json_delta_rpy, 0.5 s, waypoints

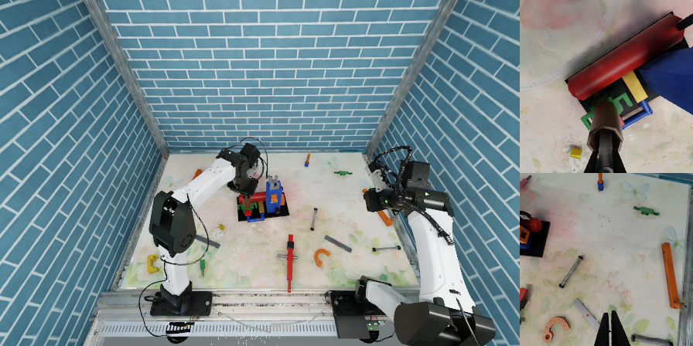R 275 -323 257, 60 14 -79, 23 -97 0, 0. L 366 94 159, 23 -8 -97, -39 -92 -1, 11. Camera -123 35 861, 64 0 -77, 0 -100 -1

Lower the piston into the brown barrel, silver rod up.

{"right": {"position": {"x": 0.3, "y": 0.0, "z": 0.0}}, "left": {"position": {"x": 1.5, "y": 0.3, "z": -10.4}, "rotation": {"roll": -0.2, "pitch": -0.3, "yaw": 0.2}, "grip": 0.00}}
